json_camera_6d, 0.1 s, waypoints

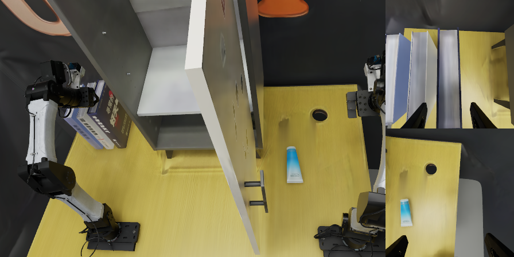R 481 -58 875, 24 9 97, 97 -7 -24, 95. L -368 -103 1153, 25 0 97, 97 -5 -25, 55. Camera 1102, -23 -52 -82
{"right": {"position": [0.481, -0.058, 0.875], "rotation": [-0.046, -0.993, 0.104, 0.969, -0.070, -0.237], "gripper": 0.095}, "left": {"position": [-0.368, -0.103, 1.153], "rotation": [-0.045, -0.999, 0.007, 0.968, -0.045, -0.247], "gripper": 0.055}}

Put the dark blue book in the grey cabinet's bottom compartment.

{"right": {"position": [0.481, -0.058, 0.875], "rotation": [-0.047, -0.994, 0.104, 0.969, -0.070, -0.236], "gripper": 0.095}, "left": {"position": [-0.366, -0.107, 1.163], "rotation": [-0.050, -0.999, 0.008, 0.968, -0.050, -0.246], "gripper": 0.056}}
